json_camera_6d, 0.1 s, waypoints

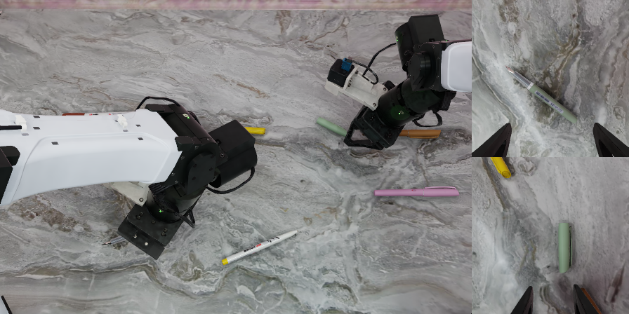R 206 -42 841, -41 32 85, 55 -66 51, 39. L -120 93 737, -31 37 88, 47 -74 48, 83. Camera 724, -1 -54 -84
{"right": {"position": [0.206, -0.042, 0.841], "rotation": [-0.730, -0.677, -0.093, 0.548, -0.662, 0.512], "gripper": 0.039}, "left": {"position": [-0.120, 0.093, 0.737], "rotation": [-0.823, -0.565, -0.057, 0.474, -0.738, 0.480], "gripper": 0.083}}

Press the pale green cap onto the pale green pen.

{"right": {"position": [0.195, -0.061, 0.835], "rotation": [-0.713, -0.689, -0.133, 0.576, -0.683, 0.448], "gripper": 0.039}, "left": {"position": [-0.120, 0.093, 0.737], "rotation": [-0.822, -0.567, -0.054, 0.476, -0.736, 0.481], "gripper": 0.083}}
